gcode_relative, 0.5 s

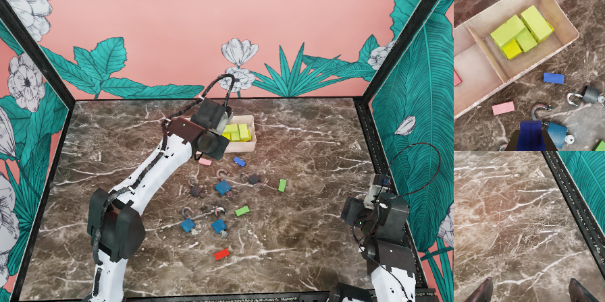R 257 -384 138, 71 -23 -67, -30 -95 0, 68. L 446 15 146, 38 -26 -89, -51 -86 4, 17. Camera -10 3 920, 49 -2 -87, -3 -100 0

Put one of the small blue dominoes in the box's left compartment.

T2 G91 G1 X54.8 Y23.3 Z-3.3 A-3.5 B0.1 C8.4 S3.3
